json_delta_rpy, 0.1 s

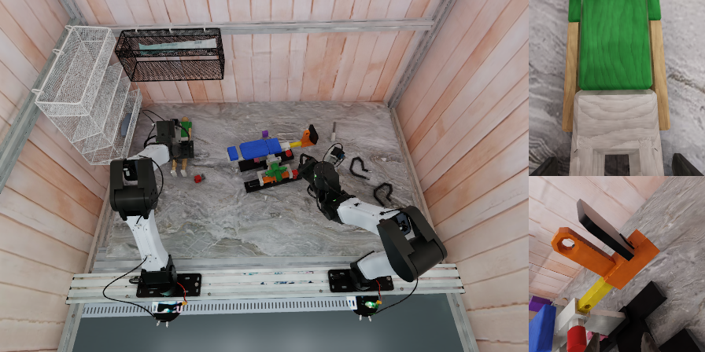R 378 -151 143, 92 22 -32, -11 -64 -76, 29. L 515 324 24, 59 2 -81, 1 -100 -1, 79. Camera -148 -5 966, 49 0 -87, -2 -100 -1

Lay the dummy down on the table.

{"left": {"position": {"x": -2.9, "y": -0.4, "z": 2.6}, "rotation": {"roll": 0.0, "pitch": 0.2, "yaw": -0.3}}}
